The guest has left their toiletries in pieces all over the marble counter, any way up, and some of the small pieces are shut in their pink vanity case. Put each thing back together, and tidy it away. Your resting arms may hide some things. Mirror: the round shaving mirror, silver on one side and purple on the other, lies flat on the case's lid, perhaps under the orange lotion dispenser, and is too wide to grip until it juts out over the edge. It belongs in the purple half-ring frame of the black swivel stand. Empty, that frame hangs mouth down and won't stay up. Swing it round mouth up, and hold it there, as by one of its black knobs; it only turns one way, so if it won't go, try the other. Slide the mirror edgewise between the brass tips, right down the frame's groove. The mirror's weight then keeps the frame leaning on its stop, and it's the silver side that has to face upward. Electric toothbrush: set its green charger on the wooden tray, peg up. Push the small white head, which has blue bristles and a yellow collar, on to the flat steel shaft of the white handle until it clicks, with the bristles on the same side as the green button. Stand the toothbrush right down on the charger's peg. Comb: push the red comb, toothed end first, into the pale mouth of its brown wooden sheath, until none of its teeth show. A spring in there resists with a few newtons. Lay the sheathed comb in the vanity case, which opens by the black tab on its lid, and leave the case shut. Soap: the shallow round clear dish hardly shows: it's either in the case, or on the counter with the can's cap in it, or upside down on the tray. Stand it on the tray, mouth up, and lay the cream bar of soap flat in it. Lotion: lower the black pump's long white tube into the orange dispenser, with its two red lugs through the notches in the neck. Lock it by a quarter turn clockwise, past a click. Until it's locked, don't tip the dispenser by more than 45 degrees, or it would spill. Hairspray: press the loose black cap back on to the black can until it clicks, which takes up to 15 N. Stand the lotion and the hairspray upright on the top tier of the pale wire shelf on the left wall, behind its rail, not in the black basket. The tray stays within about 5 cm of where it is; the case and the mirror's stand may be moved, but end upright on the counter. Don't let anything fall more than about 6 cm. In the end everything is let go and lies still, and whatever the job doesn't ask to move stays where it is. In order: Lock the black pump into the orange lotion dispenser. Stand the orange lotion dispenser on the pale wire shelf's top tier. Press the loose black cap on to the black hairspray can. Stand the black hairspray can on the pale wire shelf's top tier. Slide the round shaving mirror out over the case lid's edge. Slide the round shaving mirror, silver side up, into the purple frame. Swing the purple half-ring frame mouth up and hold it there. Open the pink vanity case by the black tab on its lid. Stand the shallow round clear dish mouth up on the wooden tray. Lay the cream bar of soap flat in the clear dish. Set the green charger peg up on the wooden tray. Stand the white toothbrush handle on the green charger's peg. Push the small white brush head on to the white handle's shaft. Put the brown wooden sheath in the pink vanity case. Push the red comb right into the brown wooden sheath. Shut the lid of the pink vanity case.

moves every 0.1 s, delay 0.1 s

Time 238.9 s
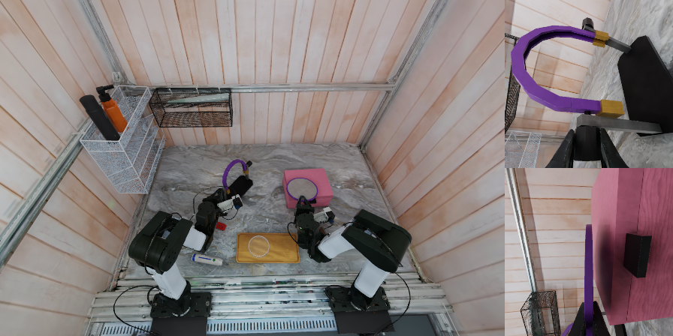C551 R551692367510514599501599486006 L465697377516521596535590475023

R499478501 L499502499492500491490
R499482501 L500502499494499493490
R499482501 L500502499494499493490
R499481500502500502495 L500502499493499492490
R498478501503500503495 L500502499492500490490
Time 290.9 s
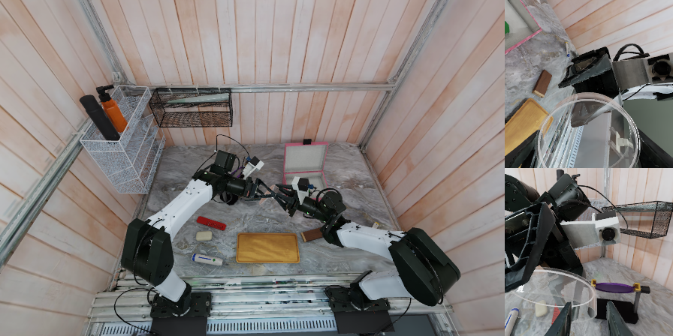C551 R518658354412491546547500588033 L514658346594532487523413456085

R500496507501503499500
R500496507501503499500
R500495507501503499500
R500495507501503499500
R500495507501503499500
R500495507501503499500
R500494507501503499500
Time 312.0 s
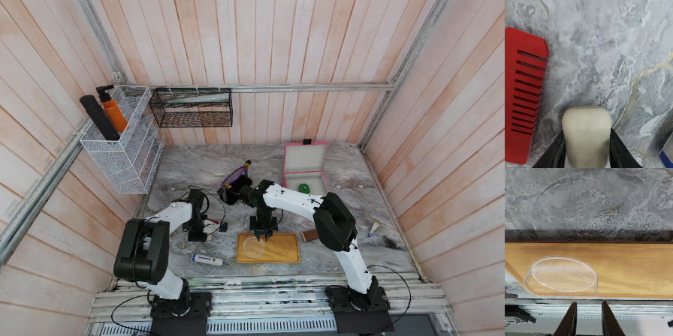C551 R509710330498594466600502499023 L448722337509600501502500400038

R532477529510499490500 L516464499
R540483529512499488500 L522469495
R532486521510498490500 L515479494499499500490
R530483524513497492516 L521483494
R530479529515496494516 L529485494501497500490
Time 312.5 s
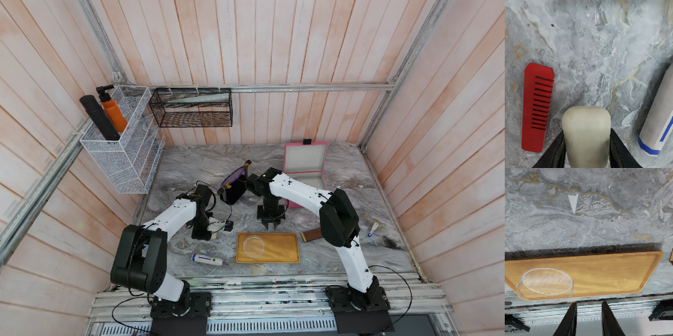C551 R518704340507596473600492498027 L454714335509600500496500400038

R534476535517496495509 L540485493502497500490
R529477529515497496500 L530485497503496499490
R530480530516497497515 L529485499503493499490
R531483530516495497515 L531485499503493499490
R534485534518495497509 L540485497503494499490
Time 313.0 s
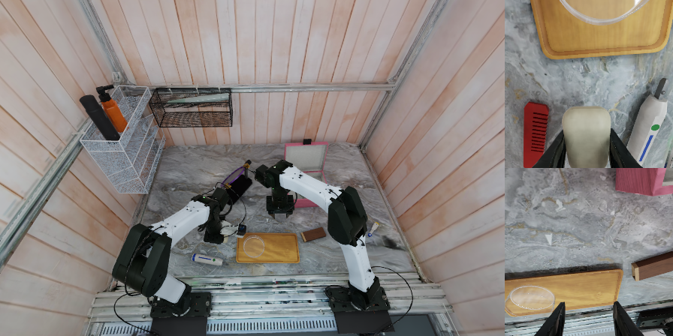C551 R528700350512598486599488498049 L467712331508600499494499400038

R526486529516495498500 L532487498502495499490
R527487533517496499516 L529490498501493499490
R527488536518495501515 L531491497500493500490
R531489540519494501508 L539490496500494500490
R524488534517495501500 L532490498501495499490
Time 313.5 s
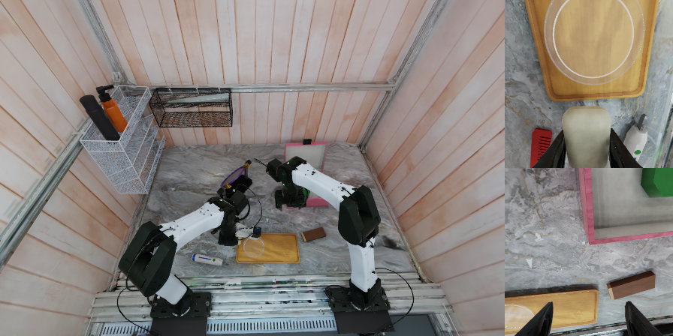C551 R539699359513599498599487501068 L481710328508600500493500400038

R523489537519495503508 L531490498501494499490
R523492539520495504508 L533490497501494499490
R525492541520495505505 L539489498501494499490
R520489539519496504500 L533490498501495499490
R516489537519496505500 L520500501501494499490
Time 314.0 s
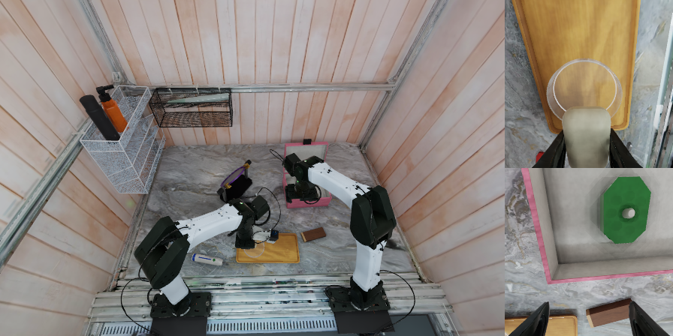C551 R550701369509599511600491503075 L496709325508600500493500400038

R511490532517496505500 L510509503501494500490
R509490529516496505500 L507513504501495500490
R506488526515497505500 L506513505502496499490
R505487524514498505500 L504507504502497499490
R503486521513498505500 L504502505502497498490
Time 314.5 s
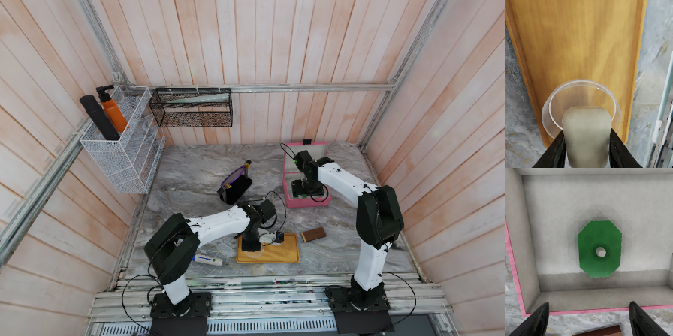C551 R556703377505598520600494505075 L499713324507600499496499400038

R502486520512498505500 L504499505502498498490
R502486518512498504500 L503499504502498499490
R501486516511499504500 L502499503
R501486516511499504500 L501499503
R502485517511499504500 L501499503
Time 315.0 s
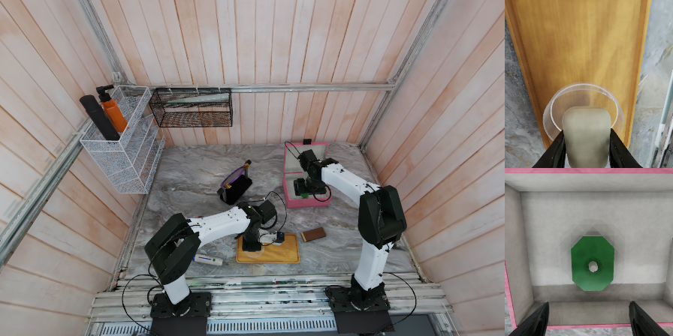C551 R558704380502597524600497507075 L500713325508600500496501400038

R502485515511499503500 L501499503
R500484513510500503500 L501499503
R498484511509500503500 L501499503
R497483510509500503500 L501499503
R498483510509500502500 L501499502
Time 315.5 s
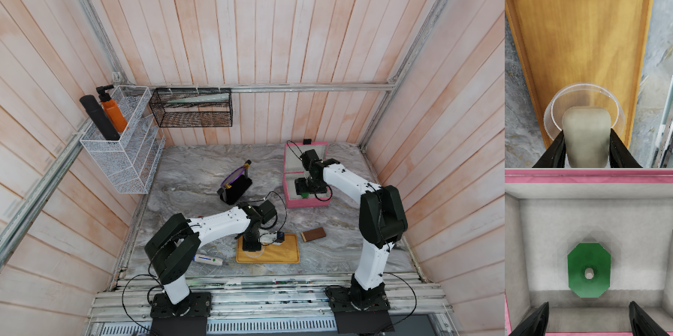C551 R559704382500597526600498507075 L500713325508600501496501400038

R498483510509500502500 L501499502
R498483510509500502500 L501499501
R498483510509500502500 L501499501
R498483510509500502500
R498483510509501502500
R499485508508501502500
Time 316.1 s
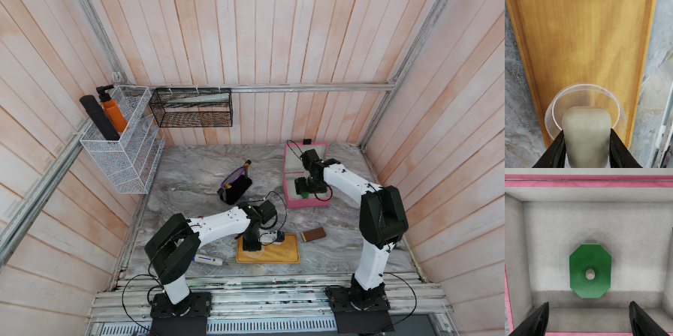C551 R559703383499596528600498508075 L500713325508600501497501400038

R500491506505501501500
R500497504
R500499503
R501499503
R501499503
R501499503
R500499503
R501499503
R501499503
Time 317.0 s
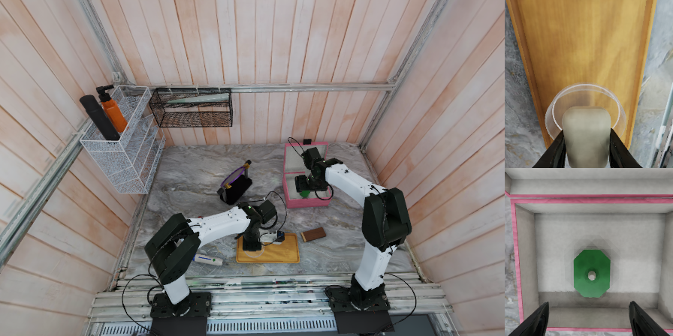C551 R558700384498595532600500508075 L500713325508600501497501400038

R501499502
R501499502
R501499502
R501499502
R501499502
R501499502
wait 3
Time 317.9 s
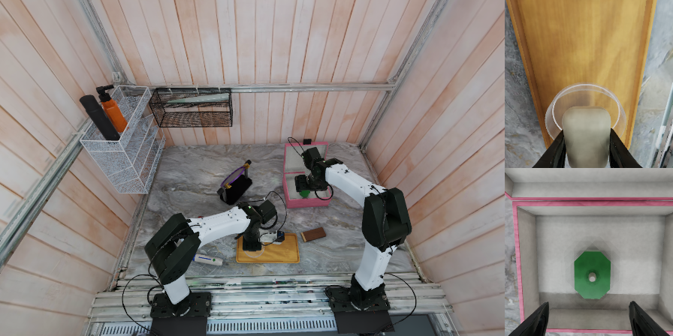C551 R558700384498594533600500508075 L500713325508600501497501400038

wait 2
R501512505 L500501501
R501524510 L499503501
R501523510 L499503500
R501529511 L498505500
R500533511499501499500 L497507499
R500529508 L496507499
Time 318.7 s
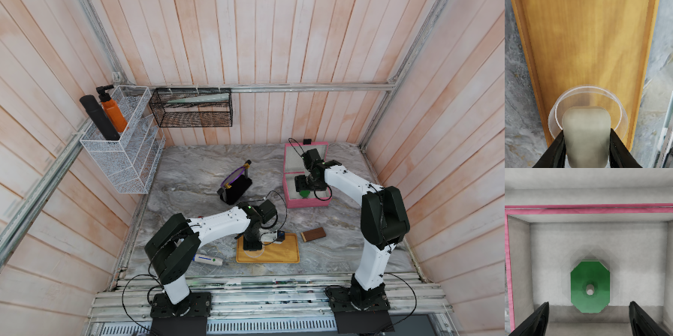C551 R558704387498594535600500507075 L501713326509600502497502400038

R500527506 L495507498
R500523506 L494508497
R500519506 L494508497
R500518503 L493508496
R501516501497500499500 L493507496498500502490
